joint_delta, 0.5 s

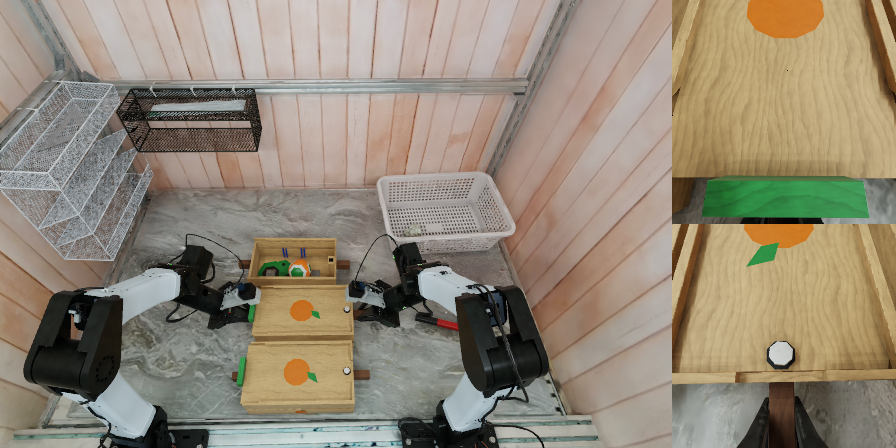R joints 12 95 50 -35 -43 -73, 267 -135 55, -1 70 -72, 100 -2 -3, 16. L joints -9 96 52 -38 45 78, 271 141 53, -3 -71 -70, -100 1 3, 16. Camera -119 -62 882, 63 -1 -77, -2 -100 0

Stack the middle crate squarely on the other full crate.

R500427612315500505484 L500434624306493503484
